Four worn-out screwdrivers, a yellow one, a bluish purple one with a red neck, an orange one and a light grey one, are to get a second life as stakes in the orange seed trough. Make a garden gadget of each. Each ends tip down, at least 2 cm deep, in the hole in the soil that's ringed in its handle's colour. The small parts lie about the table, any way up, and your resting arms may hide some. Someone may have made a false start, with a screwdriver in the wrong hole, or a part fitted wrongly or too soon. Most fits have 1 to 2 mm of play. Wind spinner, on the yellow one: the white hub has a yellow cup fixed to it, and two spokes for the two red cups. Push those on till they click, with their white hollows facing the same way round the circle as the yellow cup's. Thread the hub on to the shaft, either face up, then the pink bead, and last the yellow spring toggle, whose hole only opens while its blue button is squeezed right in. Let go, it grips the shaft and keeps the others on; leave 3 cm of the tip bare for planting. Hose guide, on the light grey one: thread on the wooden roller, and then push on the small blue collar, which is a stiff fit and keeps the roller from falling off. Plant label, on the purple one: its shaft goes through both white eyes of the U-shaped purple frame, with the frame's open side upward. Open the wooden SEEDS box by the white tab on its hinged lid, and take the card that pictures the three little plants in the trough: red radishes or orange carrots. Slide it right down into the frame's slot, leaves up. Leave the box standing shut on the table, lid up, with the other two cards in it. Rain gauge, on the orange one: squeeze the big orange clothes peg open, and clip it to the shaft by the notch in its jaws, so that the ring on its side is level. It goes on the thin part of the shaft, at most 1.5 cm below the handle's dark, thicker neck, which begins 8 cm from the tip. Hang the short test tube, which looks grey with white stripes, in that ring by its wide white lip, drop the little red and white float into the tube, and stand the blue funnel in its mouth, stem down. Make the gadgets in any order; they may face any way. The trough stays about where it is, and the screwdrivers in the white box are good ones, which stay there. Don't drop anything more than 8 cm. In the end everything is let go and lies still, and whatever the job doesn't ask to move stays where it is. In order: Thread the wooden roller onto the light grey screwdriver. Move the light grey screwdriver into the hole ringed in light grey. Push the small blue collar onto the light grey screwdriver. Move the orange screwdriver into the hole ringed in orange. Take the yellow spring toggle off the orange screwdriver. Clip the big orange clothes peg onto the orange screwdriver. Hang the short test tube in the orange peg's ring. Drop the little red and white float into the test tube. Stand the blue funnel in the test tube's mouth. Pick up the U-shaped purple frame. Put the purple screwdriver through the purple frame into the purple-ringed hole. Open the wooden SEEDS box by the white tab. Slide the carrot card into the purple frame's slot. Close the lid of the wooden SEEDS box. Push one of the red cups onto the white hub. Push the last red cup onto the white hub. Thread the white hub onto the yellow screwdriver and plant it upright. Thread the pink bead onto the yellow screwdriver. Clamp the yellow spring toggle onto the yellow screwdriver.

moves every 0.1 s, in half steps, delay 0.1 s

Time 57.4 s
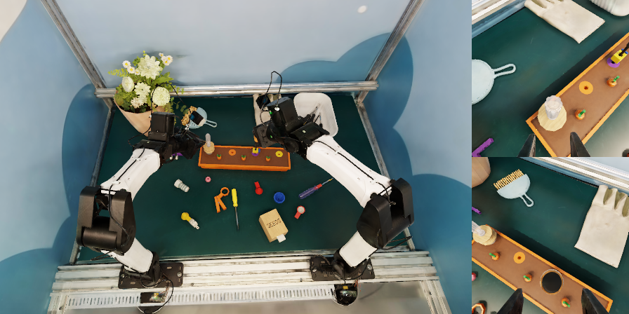C561 R524683379466570563588500547053 L473698378554564554572498431028

R487574520496496496500
R492552512
R493538507
R496534504
R499538501496496496500
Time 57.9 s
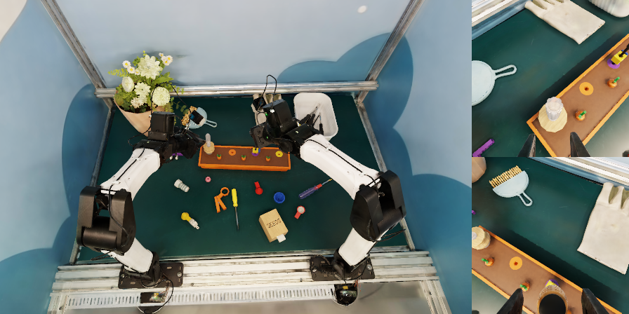C561 R522689382466570563588501547053 L473698378554564554572499431028

R499540501496496496500
R500540500496496496500
R500536500496496496500
R500524500496498496500
R499508501
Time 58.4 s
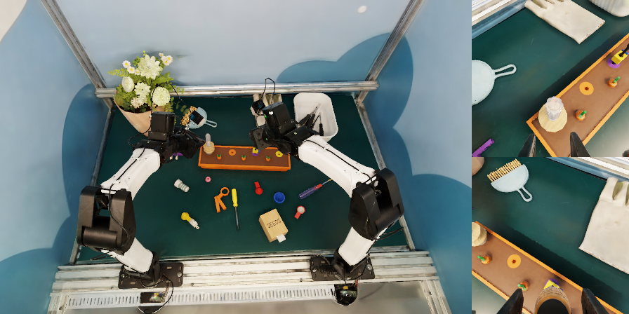C561 R522693382466572561588500548053 L473698378554564554572498431028

hold
R499494501
R499494501
R499494501
R499494501
R500494500
R499494501
R499494501
R499494501
R500494500
R500494500501500501460
R500496500501500501460
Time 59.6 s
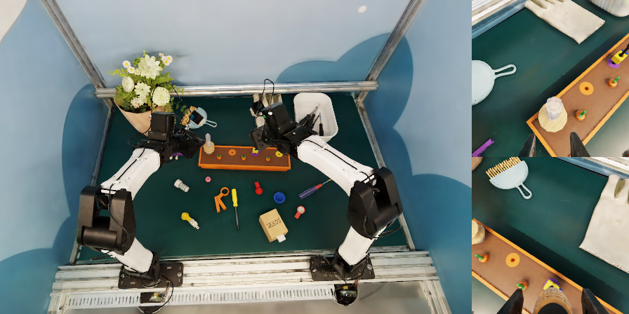C561 R522694382467573560588500548044 L473698378554564554572498431028

R500496500500500500465
R500496500500500500475
R500496500500500500474
R500496500501500501474
R499488499
R497480500
R499468499
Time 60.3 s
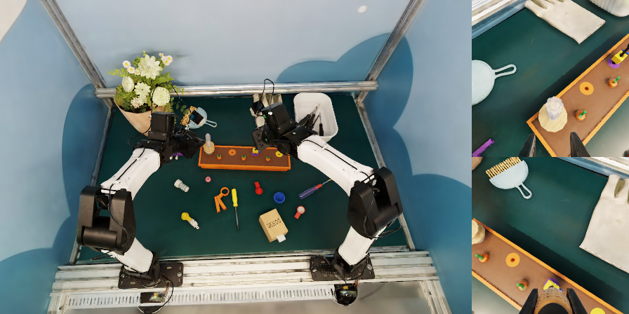C561 R522694382467573560588500548026 L473698379554564554572499431028

R499458499
R500456497
R500452497
R498450496
R500450497
